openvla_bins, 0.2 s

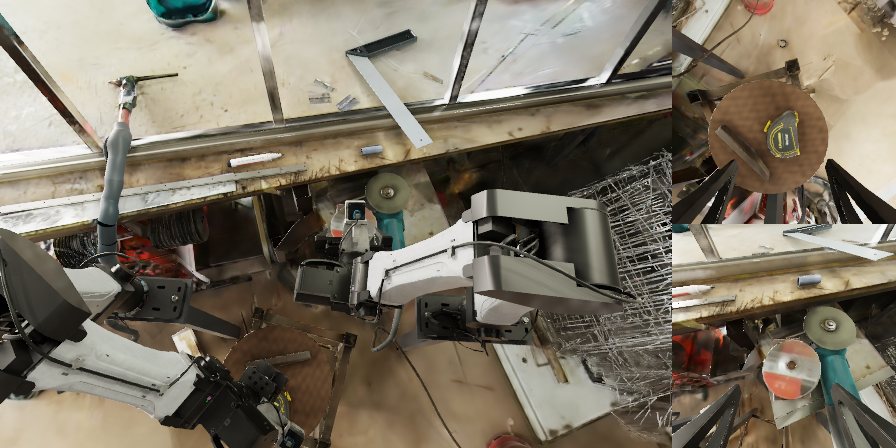R 31 19 722, -3 -54 84, 100 1 4, 94. L -131 342 677, 24 49 83, -53 79 -31, 91. Camera 823, 0 -37 -93

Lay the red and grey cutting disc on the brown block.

128 127 122 124 128 127 255 128 128 128 128 128 128 248
